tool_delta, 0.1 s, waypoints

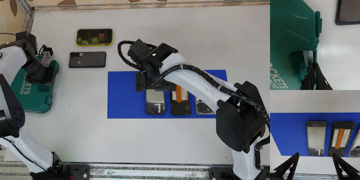R 27 759 309, -1 100 10, 100 1 -1, 88. L -391 802 356, 1 100 0, 100 -1 -7, 7. Camera 847, -6 93 37, 100 6 0

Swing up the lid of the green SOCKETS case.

R499501504500499500501 L490501470491497501493
